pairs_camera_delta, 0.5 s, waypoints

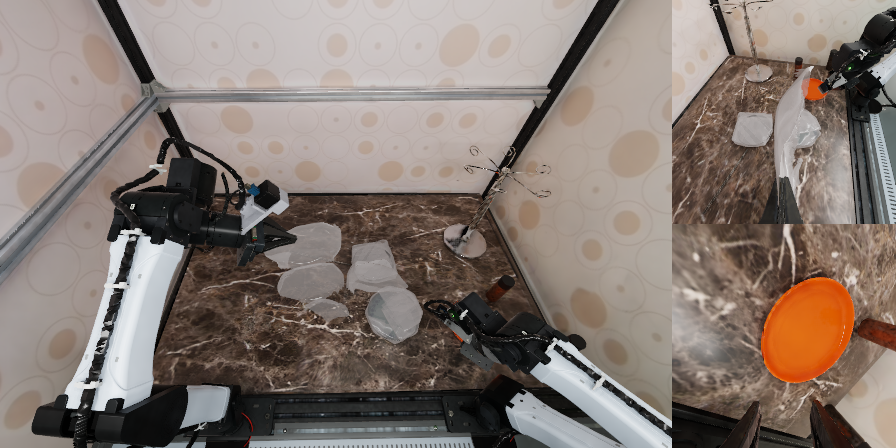R 350 285 669, 27 31 91, 57 -81 11, 32. L -88 28 511, 85 15 50, 22 76 -61, 2. Camera 795, 1 -64 -77

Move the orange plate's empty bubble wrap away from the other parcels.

L: position x=-4 y=+2 z=+2 rotation rx=-1.8 ry=-3.4 rz=-1.5 grip=-2
